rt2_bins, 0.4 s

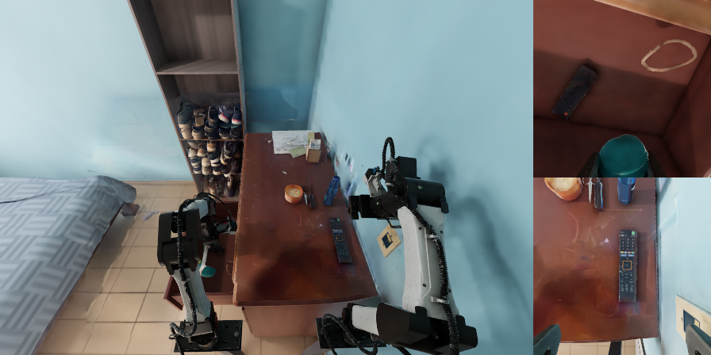R 270 -274 305, 45 1 -89, -3 -100 -2, 94. L 329 269 -1, -7 -5 -100, -96 -25 8, 33. Camera -96 43 839, 70 -1 -72, -2 -100 0

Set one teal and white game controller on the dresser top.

0 128 128 128 128 128 128 0 117 68 169 151 127 129 255
